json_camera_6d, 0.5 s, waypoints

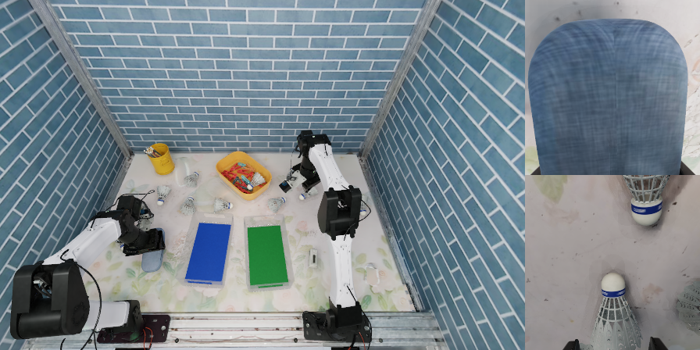R 163 44 976, -2 59 80, -52 -69 50, 44. L -381 256 856, 10 55 83, 98 -18 0, 67. Camera 881, 1 -64 -77
{"right": {"position": [0.163, 0.044, 0.976], "rotation": [-0.851, 0.413, -0.324, -0.524, -0.690, 0.499], "gripper": 0.044}, "left": {"position": [-0.381, 0.256, 0.856], "rotation": [-0.151, -0.818, 0.555, 0.983, -0.183, -0.003], "gripper": 0.067}}

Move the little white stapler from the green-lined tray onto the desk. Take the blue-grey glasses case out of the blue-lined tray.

{"right": {"position": [0.169, 0.053, 0.965], "rotation": [-0.840, 0.407, -0.358, -0.542, -0.649, 0.534], "gripper": 0.044}, "left": {"position": [-0.378, 0.256, 0.854], "rotation": [-0.152, -0.828, 0.539, 0.982, -0.190, -0.016], "gripper": 0.061}}
